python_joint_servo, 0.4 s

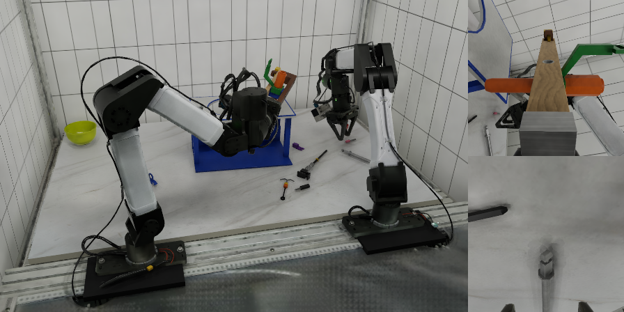R joints -6 126 107 -81 8 -38, 380 -370 66, -20 -12 -97, 53 -85 0, 40. L joints -75 83 42 41 -46 -75, 218 -57 265, 87 -50 0, -13 -22 97, 24. Camera -759 259 685, 85 -19 -49, -22 -98 0
right.servo_j([-0.106, 2.206, 1.869, -1.412, 0.141, -0.655])
right.gripper.move(0.040)
left.servo_j([-1.309, 1.452, 0.735, 0.723, -0.803, -1.302])
left.gripper.move(0.024)

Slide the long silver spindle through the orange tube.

right.servo_j([-0.120, 2.203, 1.751, -1.292, 0.148, -0.665])
left.servo_j([-1.308, 1.452, 0.734, 0.723, -0.798, -1.302])
left.gripper.move(0.000)
